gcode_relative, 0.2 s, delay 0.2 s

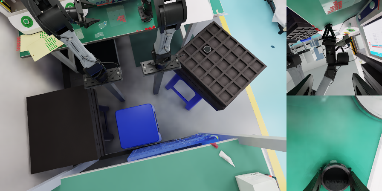R 293 -150 18, 30 4 -95, 13 -99 0, 46. L 271 105 151, 12 -94 -32, 94 1 33, 66. Camera -314 -27 799, 21 -1 -98, -21 -98 -4

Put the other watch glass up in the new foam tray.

T1 G91 G1 X1.3 Y-3.5 Z23.9 A-0.3 B-1.1 C-0.6 S35.3
